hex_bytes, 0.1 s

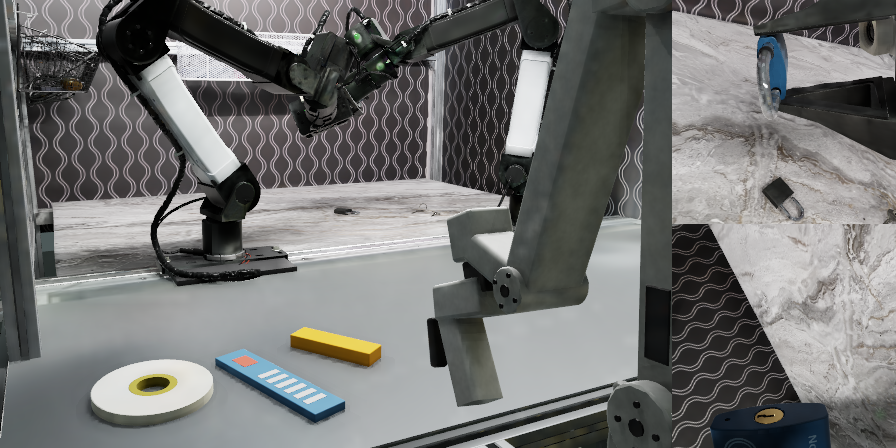R -46 47 1333, -82 56 8, 52 80 -28, 39. L -29 57 1227, -2 30 95, 92 -36 13, 35. Camera 271, 0 21 98, 100 0 0

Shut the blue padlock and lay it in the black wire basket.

8077FD7FF7FF806807FFF81E7D680A8018337B79E2
